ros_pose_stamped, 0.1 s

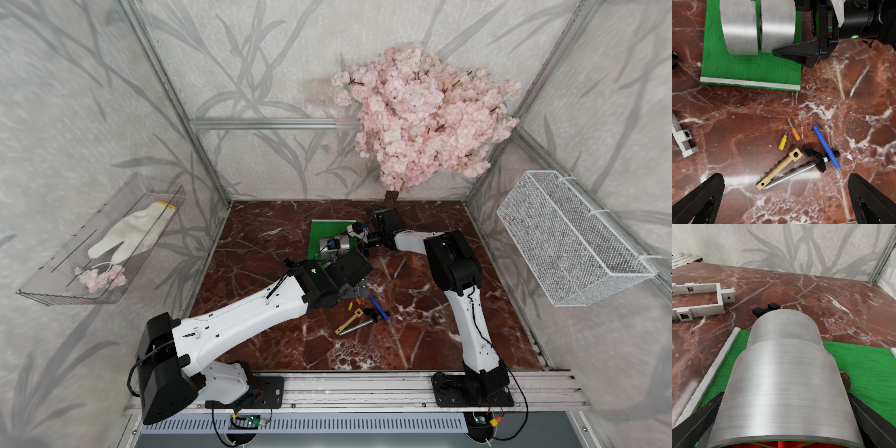R 448 30 65, -5 96 -27, 99 8 8, 80. L 237 42 189, 50 -16 -85, 0 -98 19, 96. Camera -54 58 797, 64 0 -77, -1 -100 0
right_pose: {position: {x: 0.4476, y: 0.0302, z: 0.0655}, orientation: {x: -0.523, y: -0.600, z: -0.434, w: 0.422}}
right_gripper: {position: 0.0797}
left_pose: {position: {x: 0.2368, y: 0.0421, z: 0.1891}, orientation: {x: 0.962, y: 0.025, z: 0.256, w: 0.091}}
left_gripper: {position: 0.0956}

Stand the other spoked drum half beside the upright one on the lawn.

right_pose: {position: {x: 0.4487, y: 0.0361, z: 0.0555}, orientation: {x: -0.525, y: -0.601, z: -0.433, w: 0.419}}
right_gripper: {position: 0.0385}
left_pose: {position: {x: 0.2368, y: 0.0422, z: 0.1890}, orientation: {x: 0.962, y: 0.025, z: 0.255, w: 0.090}}
